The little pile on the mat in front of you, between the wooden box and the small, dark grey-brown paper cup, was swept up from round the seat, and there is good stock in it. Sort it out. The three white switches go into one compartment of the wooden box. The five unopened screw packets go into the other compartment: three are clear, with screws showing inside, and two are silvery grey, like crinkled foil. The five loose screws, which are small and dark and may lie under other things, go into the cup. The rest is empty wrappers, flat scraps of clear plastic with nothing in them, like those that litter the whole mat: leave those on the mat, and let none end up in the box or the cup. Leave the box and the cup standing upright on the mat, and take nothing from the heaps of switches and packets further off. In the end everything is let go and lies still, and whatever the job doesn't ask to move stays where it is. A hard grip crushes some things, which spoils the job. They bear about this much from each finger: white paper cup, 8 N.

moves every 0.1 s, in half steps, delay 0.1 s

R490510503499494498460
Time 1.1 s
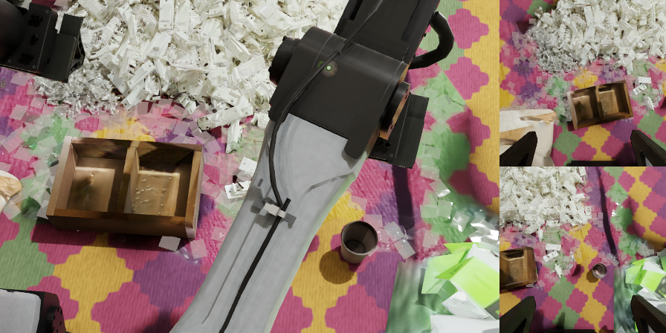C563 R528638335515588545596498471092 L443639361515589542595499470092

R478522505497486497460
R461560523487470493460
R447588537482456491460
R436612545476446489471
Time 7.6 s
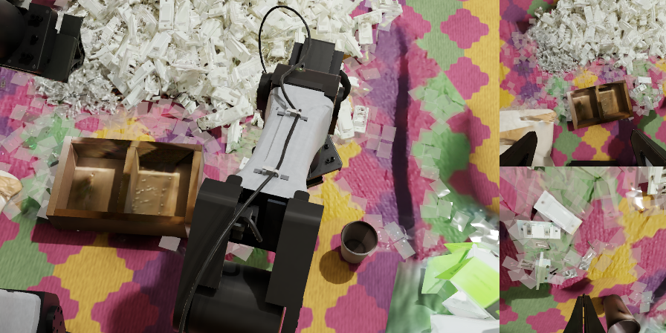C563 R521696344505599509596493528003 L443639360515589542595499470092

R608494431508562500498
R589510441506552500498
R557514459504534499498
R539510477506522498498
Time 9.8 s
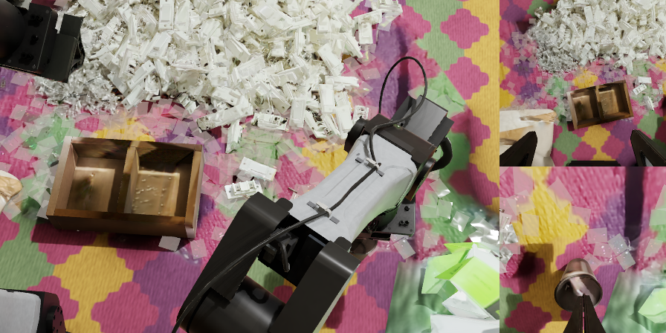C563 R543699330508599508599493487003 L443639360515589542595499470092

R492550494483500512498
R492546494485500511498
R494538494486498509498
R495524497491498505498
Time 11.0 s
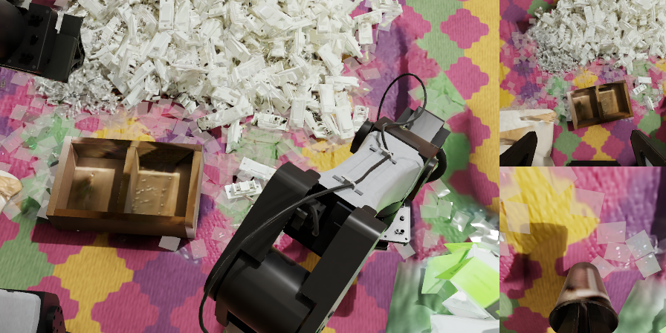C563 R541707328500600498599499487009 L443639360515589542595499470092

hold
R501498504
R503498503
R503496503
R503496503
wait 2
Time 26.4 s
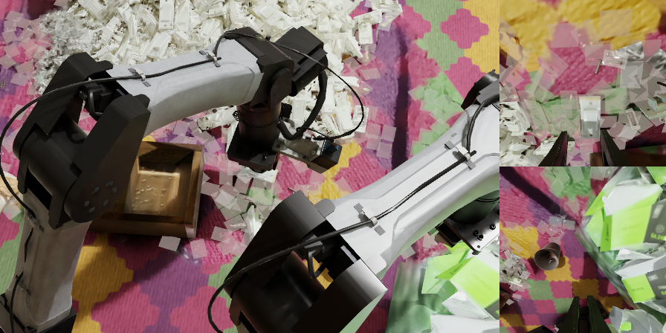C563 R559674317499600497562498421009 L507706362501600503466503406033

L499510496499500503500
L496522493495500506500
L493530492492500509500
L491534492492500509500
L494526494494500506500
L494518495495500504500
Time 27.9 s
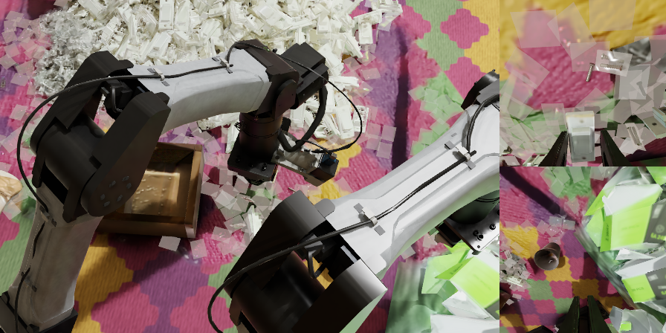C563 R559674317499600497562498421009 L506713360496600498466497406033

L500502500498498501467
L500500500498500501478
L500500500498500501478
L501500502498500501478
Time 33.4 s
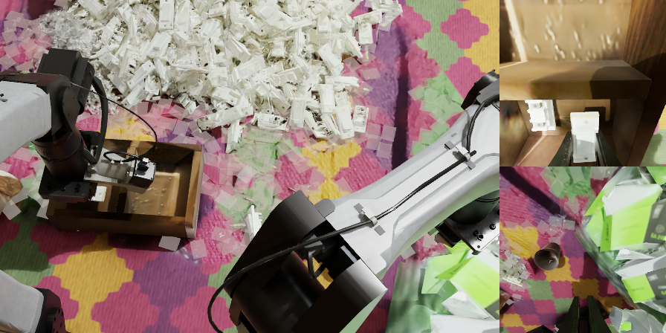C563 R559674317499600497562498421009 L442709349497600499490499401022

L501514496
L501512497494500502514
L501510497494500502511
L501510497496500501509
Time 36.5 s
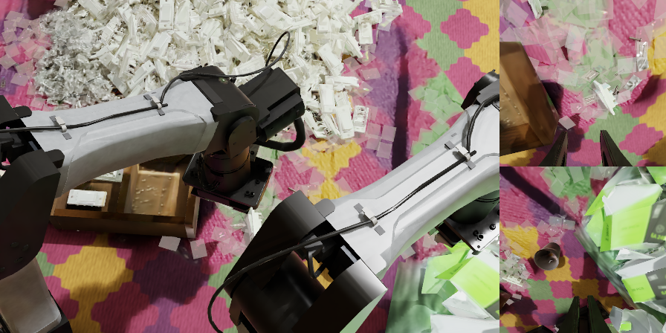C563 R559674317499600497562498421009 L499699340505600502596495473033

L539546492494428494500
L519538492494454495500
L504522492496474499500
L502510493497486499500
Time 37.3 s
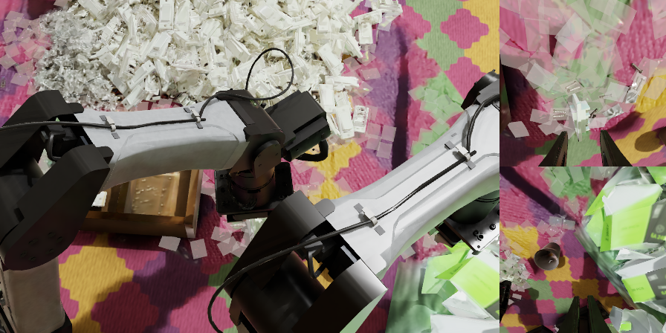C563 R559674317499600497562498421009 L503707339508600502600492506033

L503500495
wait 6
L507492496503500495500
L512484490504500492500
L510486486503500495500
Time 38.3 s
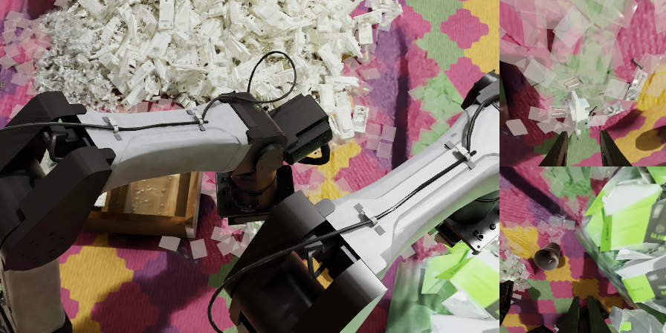C563 R559674317499600497562498421009 L504707337507600502600493505033

L509486489503500495500
L503492495501498497500
L499500498
hold
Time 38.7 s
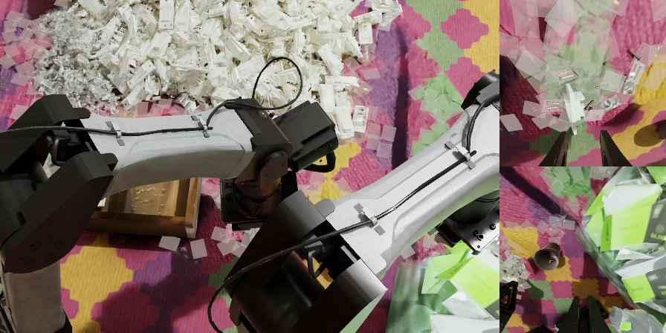C563 R559674317499600497562498421009 L505707336507600501600493505033

hold
hold
hold
L496498499
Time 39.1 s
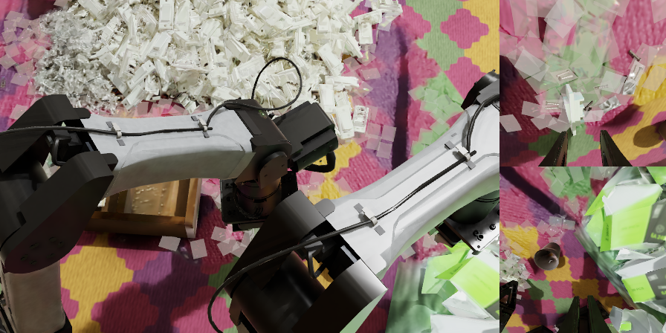C563 R559674317499600497562498421009 L505707336508600501600492505033

L498494501
L500492500
L503492501
L501492502
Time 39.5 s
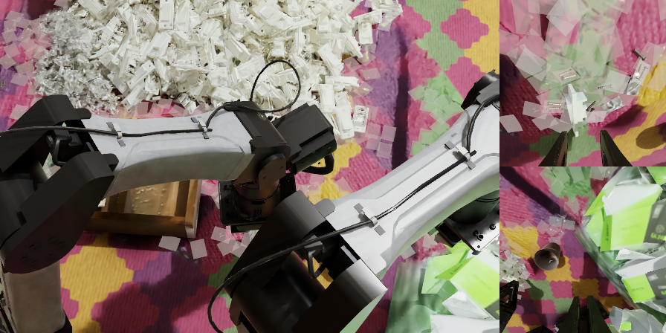C563 R559674317499600497562498421009 L505708336508600501600492505033

L501494502
hold
hold
hold
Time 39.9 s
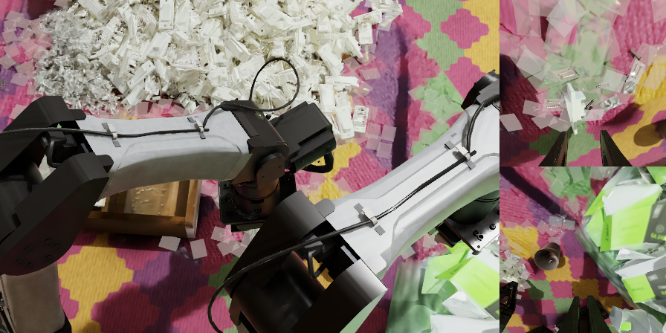C563 R559674317499600497562498421009 L505707336508600502599491505033

hold
L497512499497500505500
L495522497494500508500
L492530496493500511500
L490538495491500513500
L489540493491500513500
L490538495491500513500
L490532495493500511500
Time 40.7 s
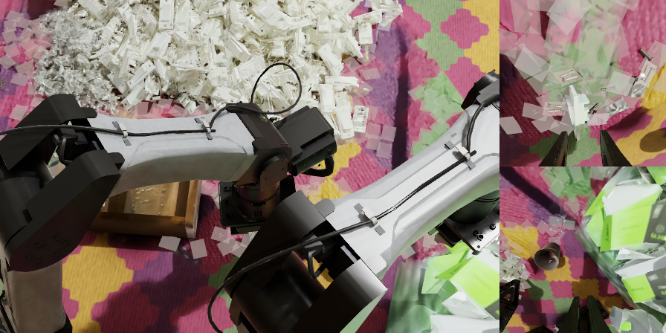C563 R559674317499600497562498421009 L504709335506600500600494506033

L492530494493500511500
L492524496494500508500
L494524495494500508500
L495522497496500508500
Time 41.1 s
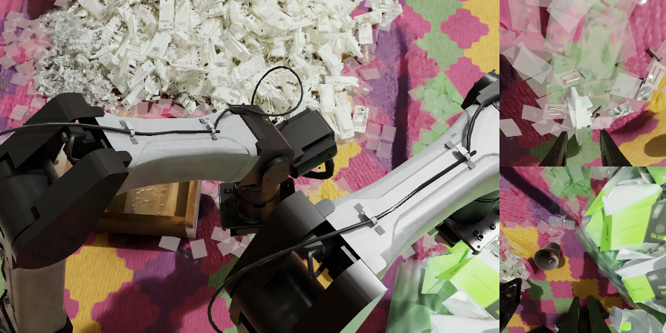C563 R559674317499600497562498421009 L504711335504600499600496506033

L494522495496500508500
L495520497496500508500
L495520497496500508500
L495516497495500506500
L498506501
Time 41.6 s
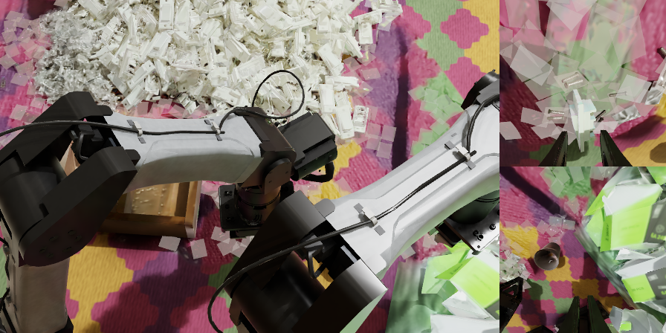C563 R559674317499600497562498421009 L503713335502600498600498506033

hold
L503498503
L505498503
L505498503
L505496503
L505496503
L503496503
hold
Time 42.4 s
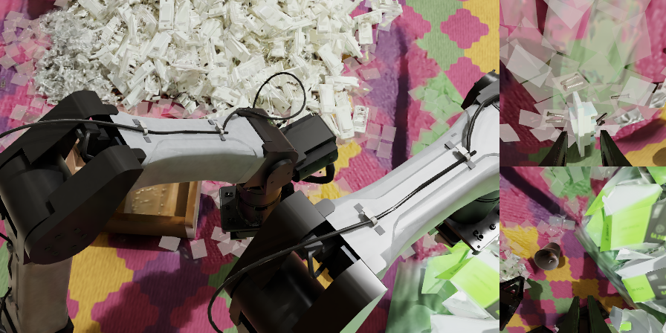C563 R559674317499600497562498421009 L503714335501600497600499506033

hold
hold
L500500500500500500467
L500500500502500499467
L500500500502500499481
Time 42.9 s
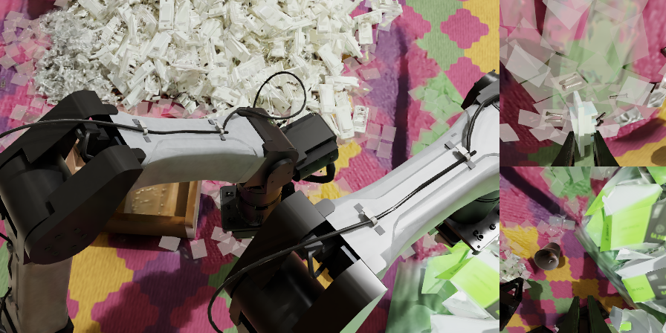C563 R559674317499600497562498421009 L503713335502600497600499506019

L498500501500500500481
L498500501501500502482
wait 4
L503486503503500497490
L506474506506500492490
L511460507509500487490
L514446510512500484490
L507414515510488484490
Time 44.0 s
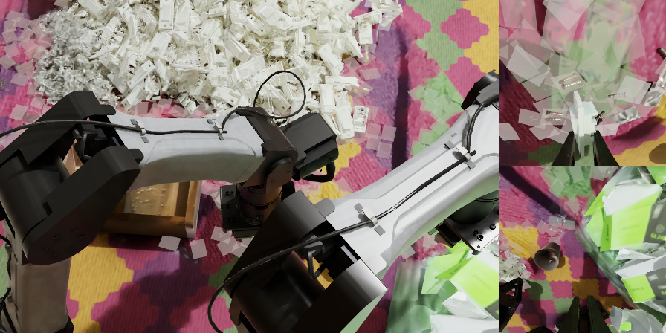C563 R559674317499600497562498421009 L504712335503600498600497506019

L499392517509476487490
L476388524507454487490
L454396533507436487490
L413434537503422495490
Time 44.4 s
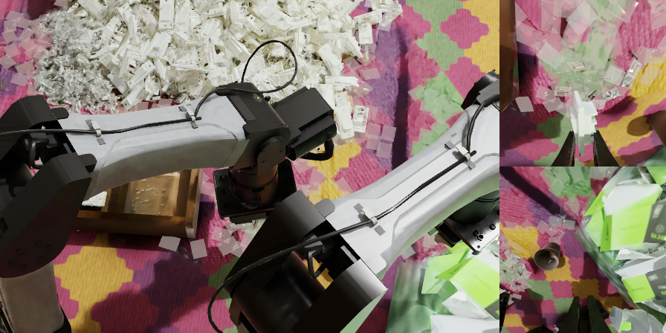C563 R559674317499600497562498421009 L500696337507600501597493522019

L392468536499418498490
L375490535498412501490
L360504529495410504490
L363504530494408502490
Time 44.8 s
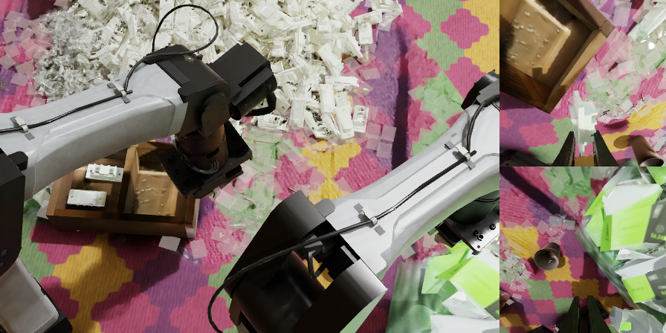C563 R559674317499600497562498421009 L486692343507600503582492557019

L363502530496408501490
L368502526496412501490
L373504523494416502490
L395520514492428502490
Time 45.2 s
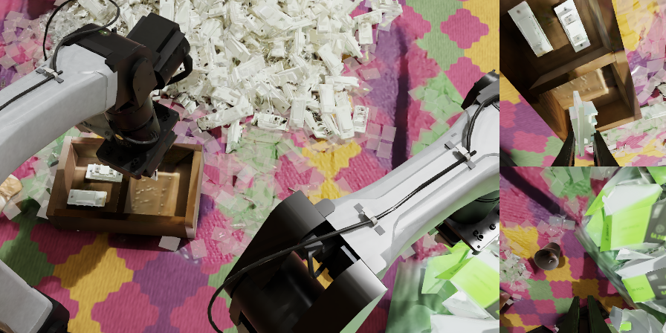C563 R559674317499600497562498421009 L461692351504600504539495592019

L414536506490438503490
L440538496492458502490
L459536496494474502490
L478528490494486502490
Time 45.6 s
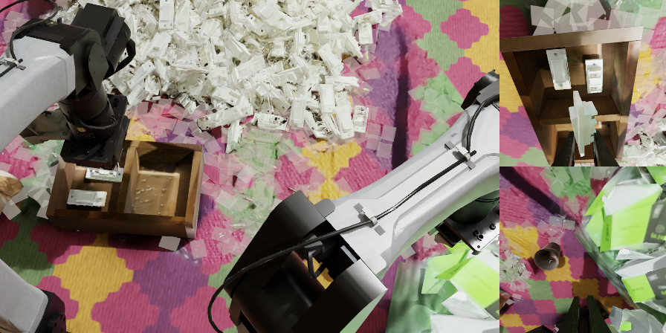C563 R559674317499600497562498421009 L451695354503600503514497599019

L488522487492492502490
L491518484494496502490
L491516486494496502490
L491514486494496502490
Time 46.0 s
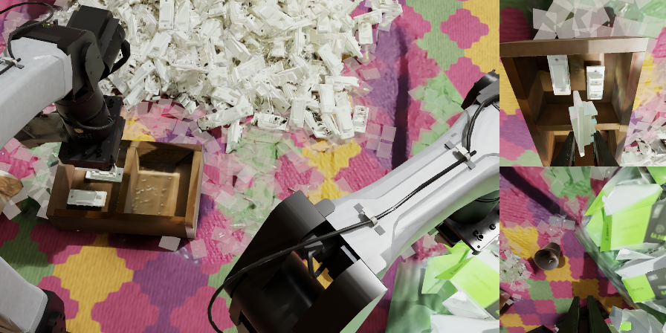C563 R559674317499600497562498421009 L450696354503600502512497599019

L491514486494496502490
L493512490
L496508493
L497504497
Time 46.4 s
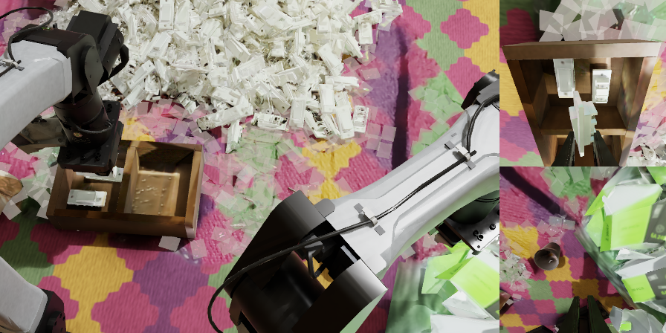C563 R559674317499600497562498421009 L449697352502600500511500599019

hold
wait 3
L499512504
L496524508
L497536503
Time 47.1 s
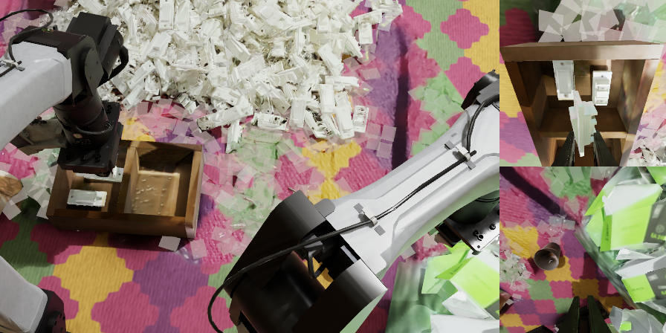C563 R559674317499600497562498421009 L449699353502600501510499599019

L497540499
L499532496
L499524496
L499510498
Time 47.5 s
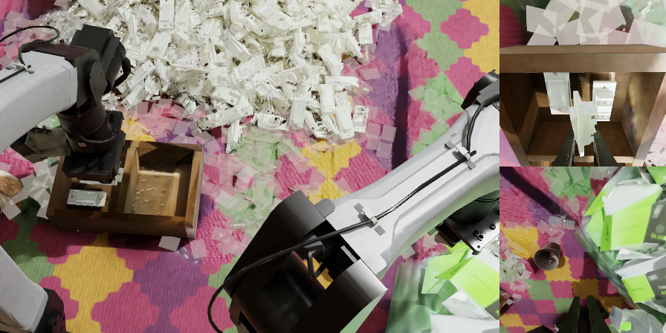C563 R559674317499600497562498421009 L449705353502600500510500600019

L499504498
L500500500503502501514
L500500500503502501507
L500498500501502502505
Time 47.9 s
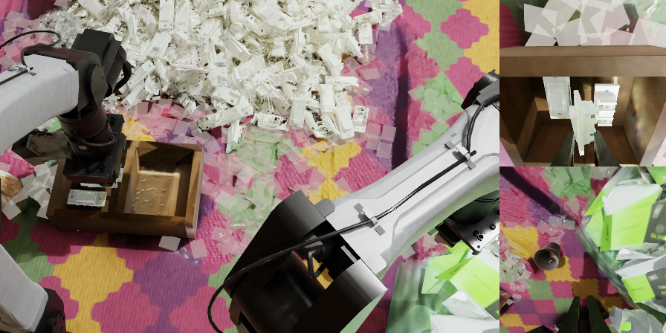C563 R559674317499600497562498421009 L449706352502600500510500600028

L500496500
L501496502
L503496501
L503496501
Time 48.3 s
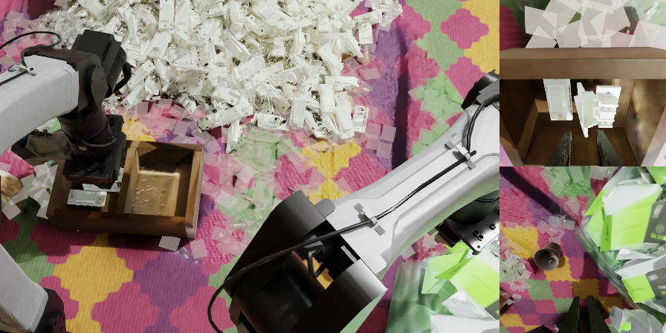C563 R559674317499600497562498421009 L448706353501600500510500600026

L501496502
L501496504
L501496504
L501496504
L501496504
L501496504
L501496504
L501496504
L501496504
L501496504
L501496504
L501496504
L501498504
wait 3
L501486504506500498500
L502474508511500496500
L504460511519500494500
L504454511521500493500
L520446511515514495500
L536442508510530499500
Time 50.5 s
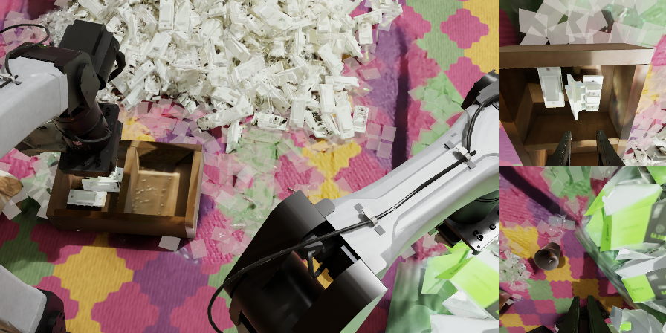C563 R559674317499600497562498421009 L449699355504599511510489599026

L573464505504552501500
L597490497499566504500
L620508488496580508500
L631518483495588510500
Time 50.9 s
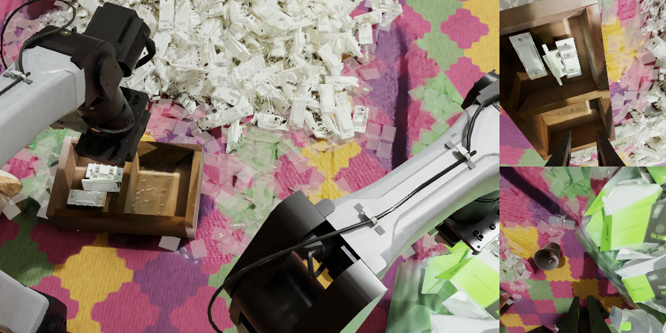C563 R559674317499600497562498421009 L464692356508599514541484590026

L636518481497594509500
L637514483497596509500
L636514485497596511500
L638516485499598511500
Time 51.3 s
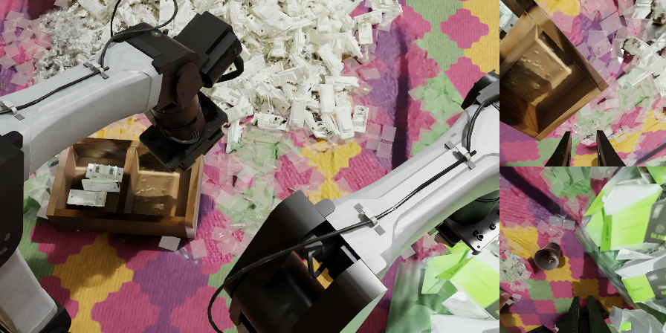C563 R559674317499600497562498421009 L487693354510599509580487558026

L635518483499598511500
L633518484501600510500
L621534486501594510500
L611548487501592510500
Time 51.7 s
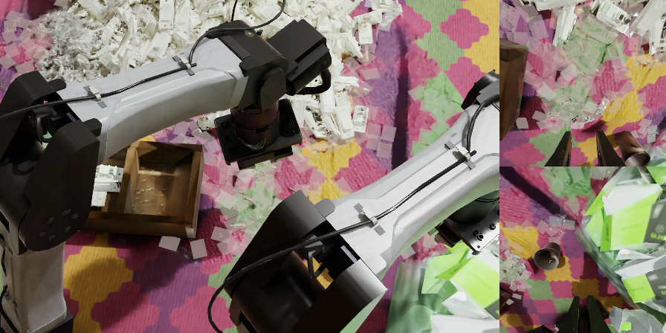C563 R559674317499600497562498421009 L511693353511599506599488511026

L570580483498582513500
L536604482495576516500
L510596486494554514500
L498580486495536510500
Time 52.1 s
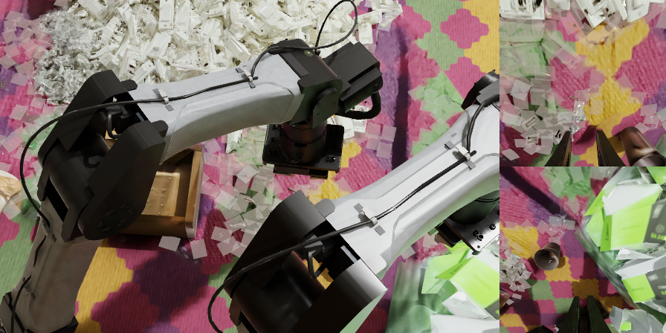C563 R559674317499600497562498421009 L521701353509600504597492478026

L493556483494520508500
L488546481492512509500
L488540481492506509500
L488540481492504509500
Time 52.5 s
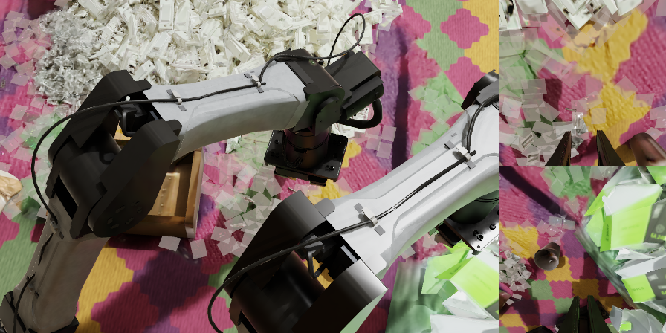C563 R559674317499600497562498421009 L522705354509600504594493467026

L488540481492504509500
L488540481492504509500
L491534484492502509500
L495522489495502506500
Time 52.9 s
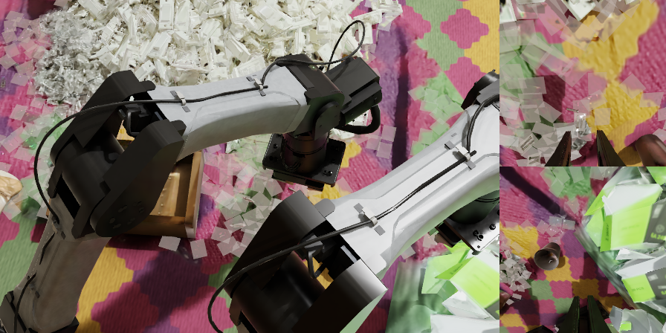C563 R559674317499600497562498421009 L520708352507600502594494466026

L498510494
hold
hold
hold
